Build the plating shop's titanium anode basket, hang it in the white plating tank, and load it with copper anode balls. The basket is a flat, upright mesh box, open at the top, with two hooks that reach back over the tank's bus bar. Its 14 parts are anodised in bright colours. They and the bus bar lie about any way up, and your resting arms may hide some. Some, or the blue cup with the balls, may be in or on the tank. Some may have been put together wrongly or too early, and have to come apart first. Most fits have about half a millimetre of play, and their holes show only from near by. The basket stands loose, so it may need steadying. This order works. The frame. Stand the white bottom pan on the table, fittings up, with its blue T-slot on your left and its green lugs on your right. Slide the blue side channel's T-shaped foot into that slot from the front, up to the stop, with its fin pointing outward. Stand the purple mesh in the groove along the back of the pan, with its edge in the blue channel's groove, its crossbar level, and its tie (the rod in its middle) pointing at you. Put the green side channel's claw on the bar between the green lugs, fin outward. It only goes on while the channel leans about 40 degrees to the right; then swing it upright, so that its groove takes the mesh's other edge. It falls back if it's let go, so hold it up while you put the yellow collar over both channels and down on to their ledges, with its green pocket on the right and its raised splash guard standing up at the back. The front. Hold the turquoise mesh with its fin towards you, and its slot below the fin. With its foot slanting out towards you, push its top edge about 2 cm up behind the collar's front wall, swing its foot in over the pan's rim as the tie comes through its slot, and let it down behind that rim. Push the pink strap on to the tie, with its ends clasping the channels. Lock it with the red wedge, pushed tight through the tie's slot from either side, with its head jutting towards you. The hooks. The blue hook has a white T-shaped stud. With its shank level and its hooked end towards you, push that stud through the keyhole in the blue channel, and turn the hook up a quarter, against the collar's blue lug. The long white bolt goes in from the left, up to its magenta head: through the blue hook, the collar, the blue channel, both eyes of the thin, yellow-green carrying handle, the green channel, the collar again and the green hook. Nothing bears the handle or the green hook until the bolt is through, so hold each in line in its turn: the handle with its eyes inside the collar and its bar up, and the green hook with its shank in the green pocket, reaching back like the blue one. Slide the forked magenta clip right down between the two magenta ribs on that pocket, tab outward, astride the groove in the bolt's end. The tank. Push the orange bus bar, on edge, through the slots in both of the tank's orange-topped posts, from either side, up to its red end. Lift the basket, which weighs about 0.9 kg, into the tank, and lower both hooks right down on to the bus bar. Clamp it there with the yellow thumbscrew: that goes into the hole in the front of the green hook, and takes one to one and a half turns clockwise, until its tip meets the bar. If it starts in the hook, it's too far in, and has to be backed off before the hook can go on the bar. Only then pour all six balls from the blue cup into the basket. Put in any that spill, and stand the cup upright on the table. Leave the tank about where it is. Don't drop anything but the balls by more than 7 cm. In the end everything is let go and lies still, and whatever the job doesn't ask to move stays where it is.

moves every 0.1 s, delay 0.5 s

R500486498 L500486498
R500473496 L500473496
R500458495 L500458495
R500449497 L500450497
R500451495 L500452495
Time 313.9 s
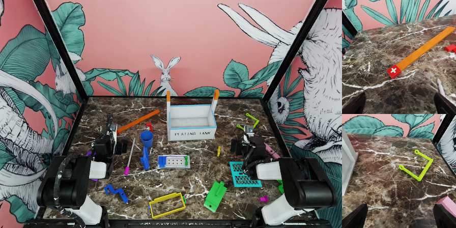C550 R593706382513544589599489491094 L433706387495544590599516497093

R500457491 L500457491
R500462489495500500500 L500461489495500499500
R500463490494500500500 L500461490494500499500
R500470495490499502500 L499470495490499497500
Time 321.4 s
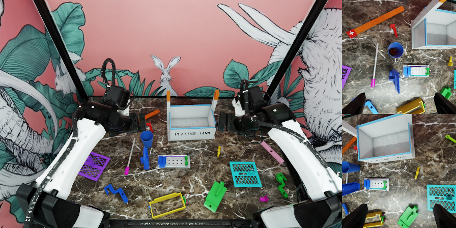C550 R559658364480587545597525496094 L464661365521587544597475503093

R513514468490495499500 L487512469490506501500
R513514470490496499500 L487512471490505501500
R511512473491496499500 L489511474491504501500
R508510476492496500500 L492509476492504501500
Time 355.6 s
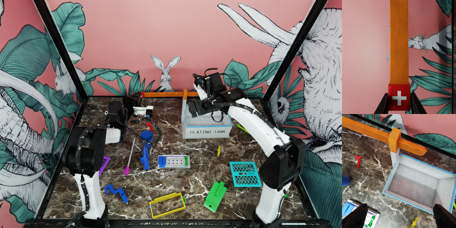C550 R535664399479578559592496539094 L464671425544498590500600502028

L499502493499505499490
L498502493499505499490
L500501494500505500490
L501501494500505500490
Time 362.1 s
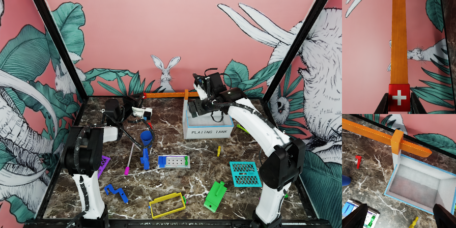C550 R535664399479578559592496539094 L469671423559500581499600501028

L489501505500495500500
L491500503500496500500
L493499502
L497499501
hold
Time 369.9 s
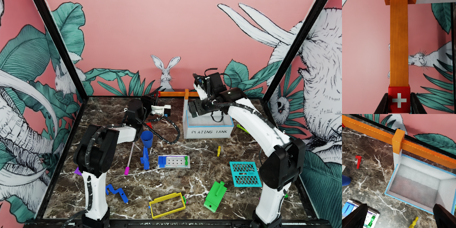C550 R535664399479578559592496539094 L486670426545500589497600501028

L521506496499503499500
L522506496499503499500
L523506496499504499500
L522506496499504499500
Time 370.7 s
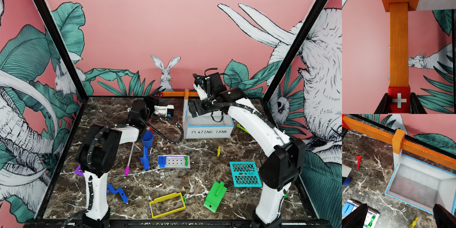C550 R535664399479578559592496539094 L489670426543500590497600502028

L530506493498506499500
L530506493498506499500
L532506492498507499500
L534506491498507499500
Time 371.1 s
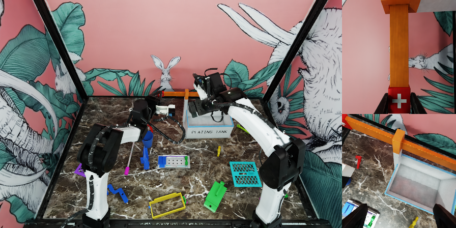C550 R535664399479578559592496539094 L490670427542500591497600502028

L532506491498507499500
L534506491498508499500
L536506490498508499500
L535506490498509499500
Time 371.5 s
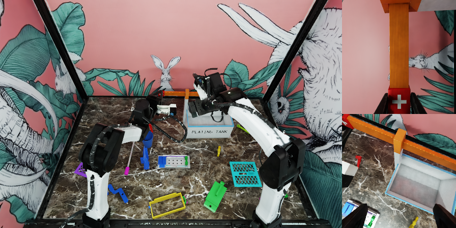C550 R535664399479578559592496539094 L492670428541500591497600502028

L530506492498507499500
L525505495499506499500
L524505495499506499500
L523505495498505499500
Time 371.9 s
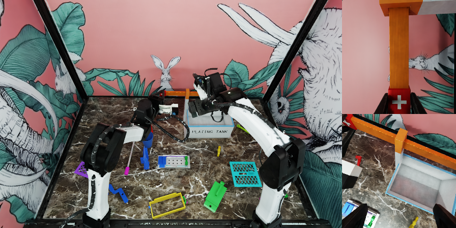C550 R535664399479578559592496539094 L494671428540500592497600502028

L523505496498505499500
L522505496498505499500
L521505495498505499500
L521505493499505499500
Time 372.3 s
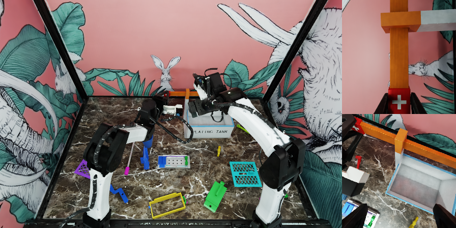C550 R535664399479578559592496539094 L499671427542500591497600502028

L521505493499505499500
L521505493499506499500
L521505492499506499500
L520505492499506499500
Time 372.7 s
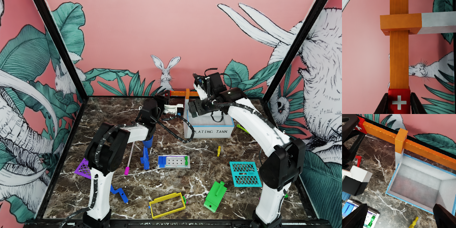C550 R535664399479578559592496539094 L500671428542500591497600501028

L518505492499506499500
L510504495499504499500
L506504496499504499500
L506504497499503500500
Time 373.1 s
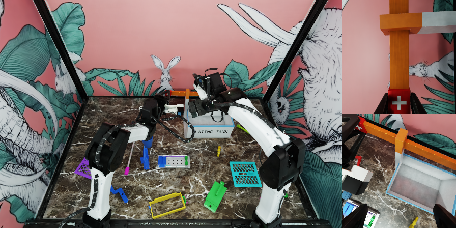C550 R535664399479578559592496539094 L500671428542500591497600501028

L506503497499503500500
L505503497499503500500
L505503499499503499500
L505503502499504499500
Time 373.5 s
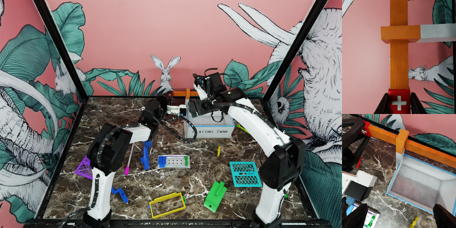C550 R535664399479578559592496539094 L503671427543500590498600502028

L507503501499504499500
L508502501
L506502501
L506502500
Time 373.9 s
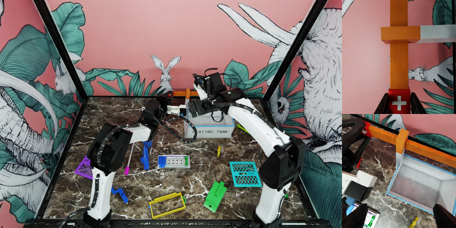C550 R535664399479578559592496539094 L503671427544500590498600501028

L506502501
L506502501
L505502501
L501502501499497501500
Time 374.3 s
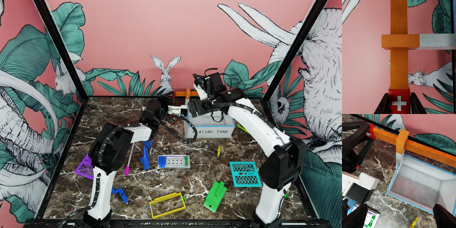C550 R535664399479578559592496539094 L506671427548499588500600501028

L498502502499497501500
L498502502499497501500
L498502502499497501500
L498502502499497501500
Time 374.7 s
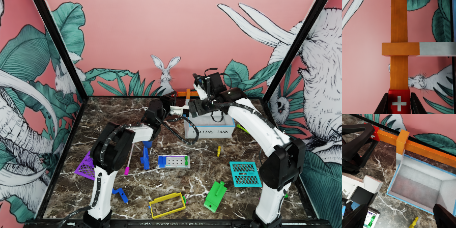C550 R535664399479578559592496539094 L509671427549499587501600501028

L498502502499497501500
L498502502
L497502502
L497502502
L498502502
L498502502
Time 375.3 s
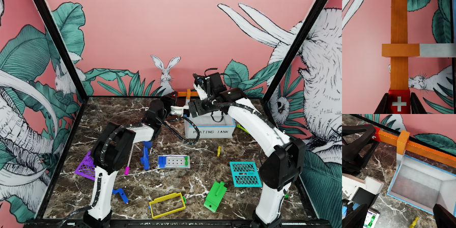C550 R535664399479578559592496539094 L509671427548499587501600501028

L498502503
L497501504
L496501504
L494501504
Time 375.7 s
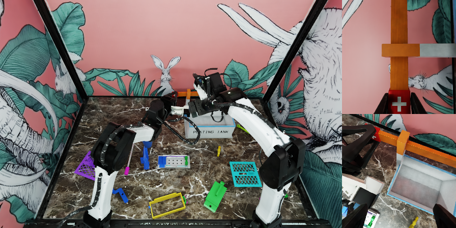C550 R535664399479578559592496539094 L509671427548499588501600501028

L492501504
L492501504
L492502504
L492502504
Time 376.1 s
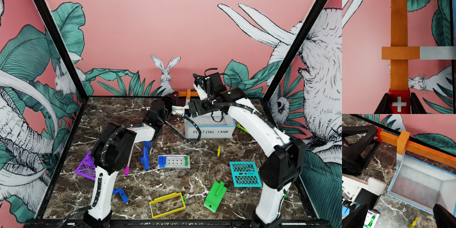C550 R535664399479578559592496539094 L511671427548499588500600501028

L493502504
L493501504
L493501504
L494502503
L494501503
L494501503
L495501503
L496501502
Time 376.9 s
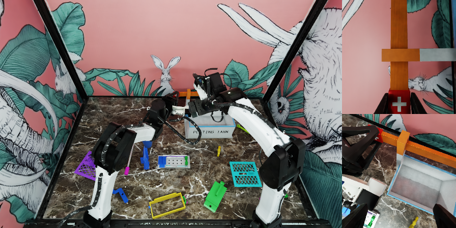C550 R535664399479578559592496539094 L511671427549499587500600501028

L497501502
L497501502
L497501501
L497501501
L497501501
L498501501
L498501501
L498501501
L498501501
L498501501
L498501501
L500501502500501500500
L502501503500503500500
L502500503
L502501502
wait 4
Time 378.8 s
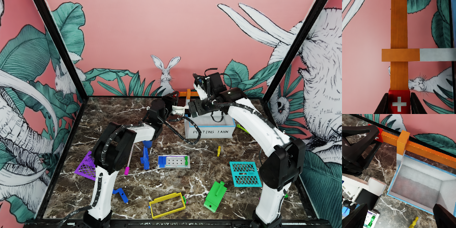C550 R535664399479578559592496539094 L511671427550499587500600501028

hold
hold
hold
hold
hold
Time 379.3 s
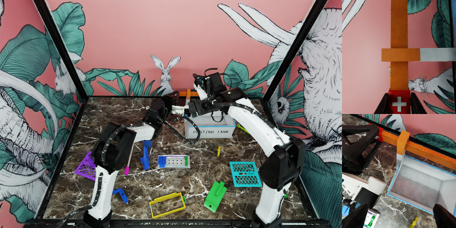C550 R535664399479578559592496539094 L511671427550499586500600501028

L504500498
L506500497
L508500497
L509500497
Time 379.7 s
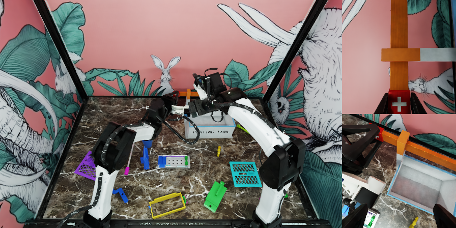C550 R535664399479578559592496539094 L511671428551499586500600501028

L511500497
L513500497
L512500496
L511501495
L510501494
L510501494
L510501494
L510501494
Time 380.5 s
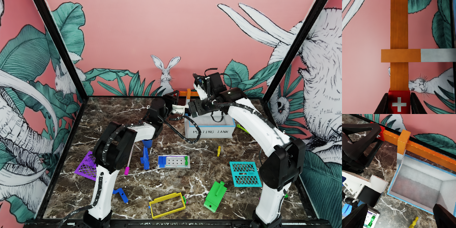C550 R535664399479578559592496539094 L511671428550499587500600501028

L509501495
L507501495
L506501496
L506501496
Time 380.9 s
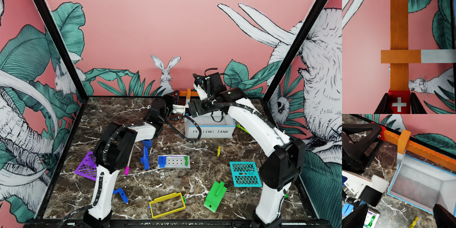C550 R535664399479578559592496539094 L512671428549499587500600501028

L506501496
L506501496
L505501497
L504500497
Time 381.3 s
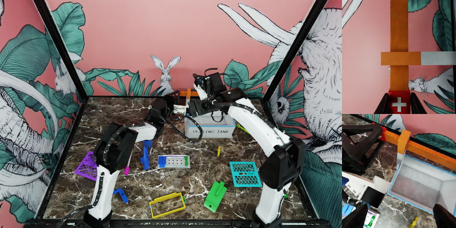C550 R535664399479578559592496539094 L512671428548499588500600501028

L503500498
L503500498
L506500498
L508500498
L511500498
L513500498
L514500499
L513500499
L513500499
L512500499
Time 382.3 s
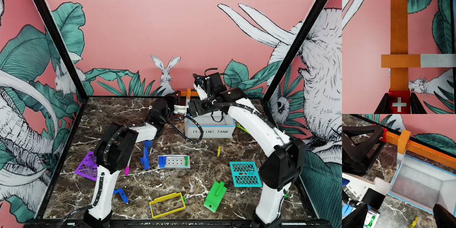C550 R535664399479578559592496539094 L513671428549499587500600501028

L511500500
L511500500500499500500
L510501500
L509501501
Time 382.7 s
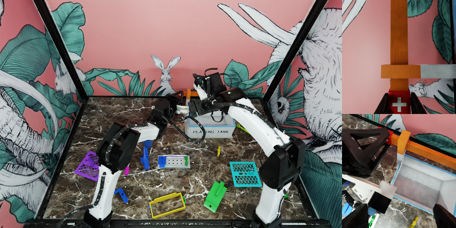C550 R535664399479578559592496539094 L517671428550499587500600501028

L506500501
L505500501
L505500500
L505500500
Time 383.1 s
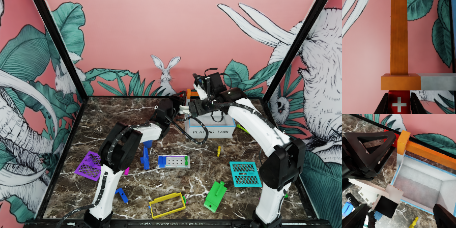C550 R535664399479578559592496539094 L520671427550499586500600501028

L505501500
L504500500
L504501500
L504501500
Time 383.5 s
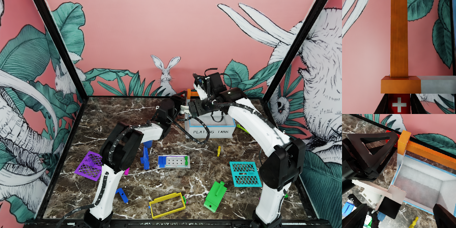C550 R535664399479578559592496539094 L521671428550499587500600501028

L504501499499500500520
L504501498500501500520
L501499500500500499511
L501493499
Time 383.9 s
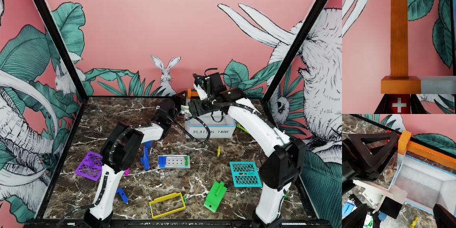C550 R535664399479578559592496539094 L521671428549499587500600501028

L501493499
L501493499
L501493499
L501493499
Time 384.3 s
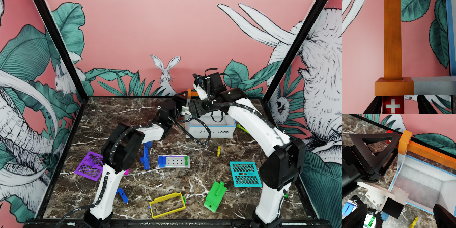C550 R535664399479578559592496539094 L522674427549501587499600499047

L501493499
L501493499
L497491496502501499514
L497492496502501499514
L497491496502501499508
L497490496
L497490496
L497489496
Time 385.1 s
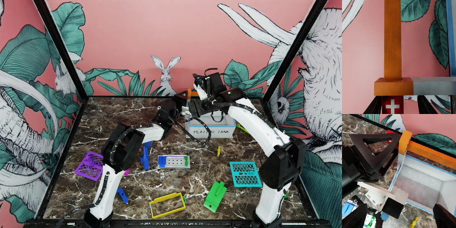C550 R535664399479578559592496539094 L522674427549501587500600499050

L497489496
L497490497
L497489498
L497489499
L497489500
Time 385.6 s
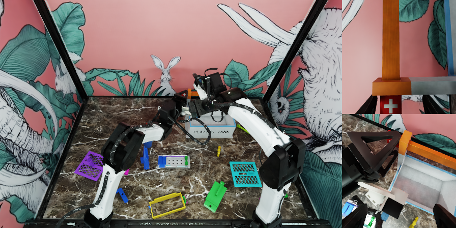C550 R535664399479578559592496539094 L522674427550502587500600498061

L497490500
L497491501
L497493501
L497494502
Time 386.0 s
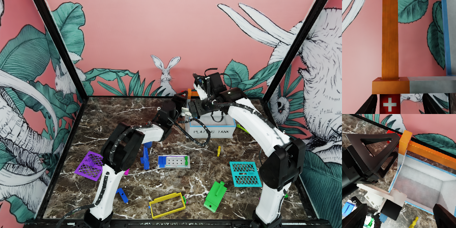C550 R535664399479578559592496539094 L522675426551502586500600498061

L497496502
L497496502
R514499496500501500460 L497496502
R529498492500502500460 L497496502
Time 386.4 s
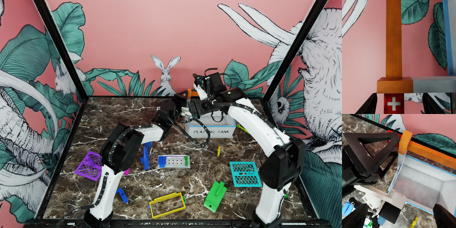C550 R535664399479578559592496539094 L522673426552501586499600499061

R541497488500502500460 L497496502
R533490491502502501480 L497496502
R528496498503503501490 L497496502
R526509503503505501500 L498497502
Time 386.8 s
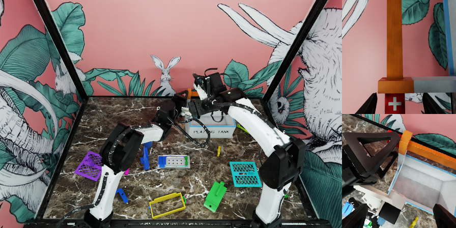C550 R535664398479578559592496539084 L522673426552501586499600499061

R531522504501506501500 L498500503
R526517506501506501500 L498502503
R526511509503507502500 L498502503
R525509510505507503500 L498502502
